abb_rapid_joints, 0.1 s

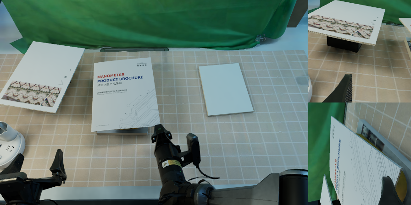R joints 74 104 -43 83 -53 45, 270 -9 97, 88 16 -44, -41 -19 -89, 41. L joints 1 -3 2 -3 15 -2, 180 309 150, 97 7 -22, 9 -99 9, 100. Camera -4 5 732, 52 1 -86, 1 -100 -1
T_ROB_R: MoveAbsJ [73.6,103.7,-43.3,83.4,-53.5,44.7], vmax, fine, tool0;
T_ROB_R: g_MoveTo 40.5;
T_ROB_L: MoveAbsJ [0.9,-2.8,2.2,-2.6,15.5,-2.3], vmax, fine, tool0;
T_ROB_L: g_MoveTo 99.8;

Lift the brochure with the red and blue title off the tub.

T_ROB_R: MoveAbsJ [76.3,109.4,-48.9,85.4,-58.2,49.0], vmax, fine, tool0;
T_ROB_R: g_MoveTo 39.6;
